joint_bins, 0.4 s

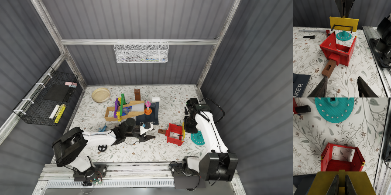R joints -4 73 67 -82 0 96, 198 -312 163, 1 0 -100, -99 13 -1, 10. L joints -54 94 40 30 29 12, 188 -95 140, 8 -94 -34, -100 -8 -1, 47. Camera -119 -55 894, 63 0 -78, -1 -100 -1

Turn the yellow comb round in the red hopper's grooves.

128 128 128 128 128 128 0 128 128 128 128 128 128 130
